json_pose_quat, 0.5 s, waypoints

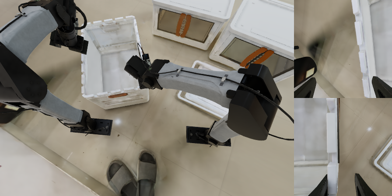R 250 12 277, 44 5 -89, 25 -97 6, 41. L 356 406 358, 17 49 -85, 7 -87 -49, 92. Camera -18 -13 821, 30 5 -95, 8 -100 -3
{"right": {"position": [0.250, 0.012, 0.277], "rotation": [0.003, 0.965, 0.129, 0.230], "gripper": 0.041}, "left": {"position": [0.356, 0.406, 0.358], "rotation": [0.253, -0.963, -0.014, -0.093], "gripper": 0.092}}

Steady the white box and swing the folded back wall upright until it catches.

{"right": {"position": [0.257, 0.023, 0.324], "rotation": [-0.029, 0.958, 0.121, 0.259], "gripper": 0.042}, "left": {"position": [0.367, 0.393, 0.374], "rotation": [0.241, -0.964, -0.020, -0.114]}}
